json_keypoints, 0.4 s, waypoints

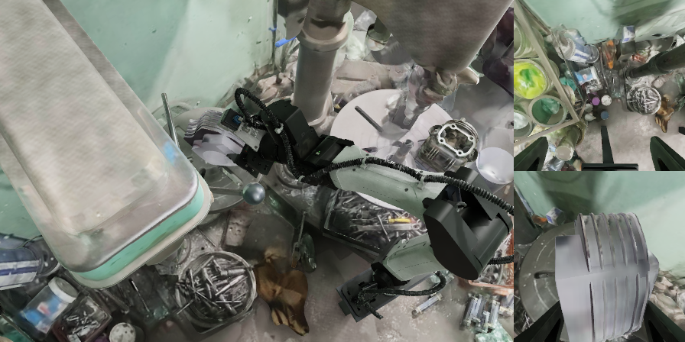R 384 -163 131, 72 36 -60, 56 -81 19, 74. L 272 356 284, 46 0 -89, 1 -100 1, 94. Camera -11 18 947, 36 -20 -91, -49 -87 0
{"right": {"points": [298.3, -205.4, 203.2, 358.1, -124.9, 122.4, 410.4, -200.5, 139.9]}, "left": {"points": [217.4, 356.0, 391.1, 273.0, 299.1, 284.8, 271.7, 413.0, 284.2]}}

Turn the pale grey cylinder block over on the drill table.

{"right": {"points": [314.6, -190.1, 236.8, 385.8, -134.0, 153.5, 422.1, -151.8, 190.7]}, "left": {"points": [217.3, 355.9, 391.2, 272.9, 298.9, 284.9, 271.7, 412.9, 284.2]}}
